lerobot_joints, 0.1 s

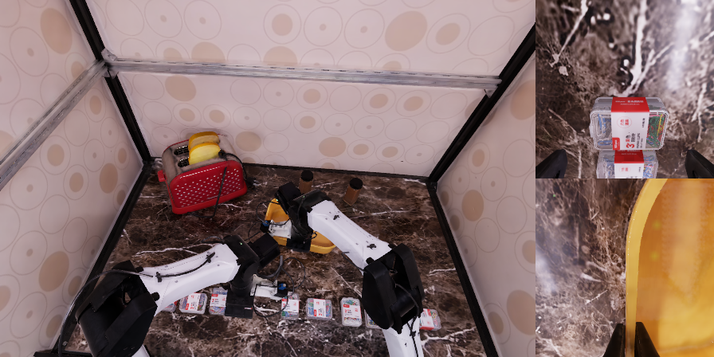R joints 36 128 110 -66 5 -46, 379 -46 73, 15 -1 -99, 98 -14 14, 6. L joints -45 99 66 -59 0 46, 210 100 61, -2 1 -100, -100 -1 2, 93. Camera -44 24 859, 65 4 -76, 8 -100 2
{"right_j1.pos": 36.5, "right_j2.pos": 127.6, "right_j3.pos": 110.2, "right_j4.pos": -66.2, "right_j5.pos": 5.3, "right_j6.pos": -46.0, "right_grip.pos": 6, "left_j1.pos": -45.1, "left_j2.pos": 98.7, "left_j3.pos": 66.3, "left_j4.pos": -59.1, "left_j5.pos": -0.3, "left_j6.pos": 45.6, "left_grip.pos": 99}

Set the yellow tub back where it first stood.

{"right_j1.pos": 36.9, "right_j2.pos": 129.2, "right_j3.pos": 111.1, "right_j4.pos": -66.3, "right_j5.pos": 5.1, "right_j6.pos": -45.7, "right_grip.pos": 0, "left_j1.pos": -45.0, "left_j2.pos": 97.2, "left_j3.pos": 69.2, "left_j4.pos": -63.5, "left_j5.pos": -0.4, "left_j6.pos": 45.8, "left_grip.pos": 100}
